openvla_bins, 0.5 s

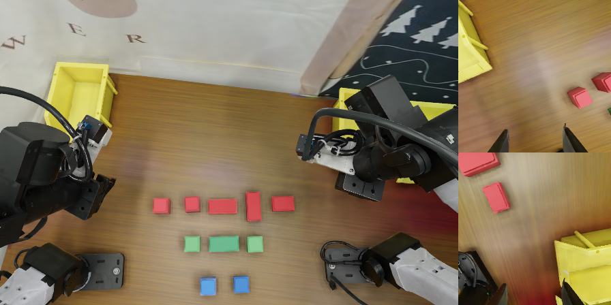R 208 37 587, -11 19 98, 30 -93 22, 46. L -232 43 569, 18 -11 98, 89 44 -11, 46. Camera 728, 1 -27 -96

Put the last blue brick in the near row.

128 127 128 128 128 128 129 128 128 128 128 128 128 128
